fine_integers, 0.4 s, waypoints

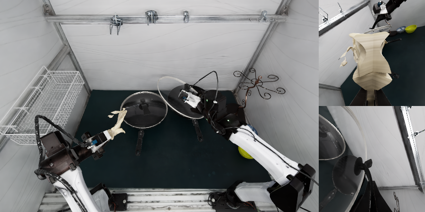R 386 -123 356, 94 20 -26, 32 -43 84, 5. L 177 240 340, 70 -66 -26, -68 -52 -51, 9. Camera -131 58 883, 64 -2 -76, -1 -100 1
38599,-12294,35633,17436,12781,15024,507,17744,24033,34044,19035,-14709,18335,891

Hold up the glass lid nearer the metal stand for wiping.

28087,-7684,35827,21935,10421,19027,0,17745,24034,34044,19042,-14704,18337,0
